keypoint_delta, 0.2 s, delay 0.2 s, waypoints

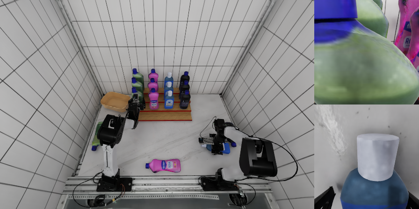R 384 869 339, 2 100 -2, 17 2 99, 92. L -152 735 676, 2 7 100, 100 1 -2, 79. Camera 889, 0 76 64, 100 1 0

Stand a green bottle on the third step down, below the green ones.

R500509505506504507508497506 L498522502488507498519507500
